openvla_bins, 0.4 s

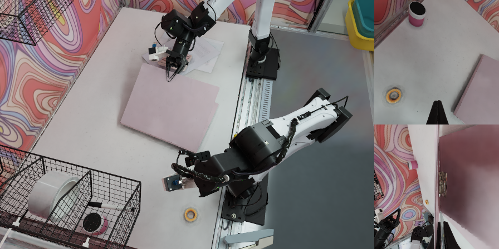R -64 -168 892, -36 93 6, 21 2 98, 5. L -14 139 639, -68 27 68, -24 -96 15, 0. Camera 810, 0 -51 -86

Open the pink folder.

128 128 128 128 129 128 0 128 128 128 127 128 128 0
